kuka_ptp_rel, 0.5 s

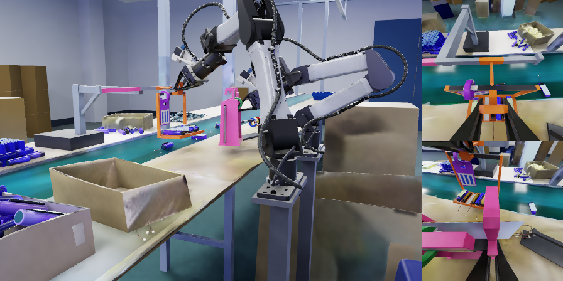R joints -8 30 18 -17 -19 -10, 252 -199 145, 86 21 -47, 24 -97 -1, 8. L joints -46 112 99 -32 -34 -29, 431 -85 218, 81 -3 -59, -4 -100 -1, 34. Camera -165 1025 258, 39 -90 -18, -92 -39 0

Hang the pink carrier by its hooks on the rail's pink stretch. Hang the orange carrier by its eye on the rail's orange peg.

R: PTP_REL {A1 0.18, A2 0.09, A3 0.11, A4 0.01, A5 0.17, A6 0.21}
R: GRIP(0.0)
L: PTP_REL {A1 0.02, A2 0.03, A3 -0.18, A4 0.29, A5 0.01, A6 0.00}
L: GRIP(0.0)
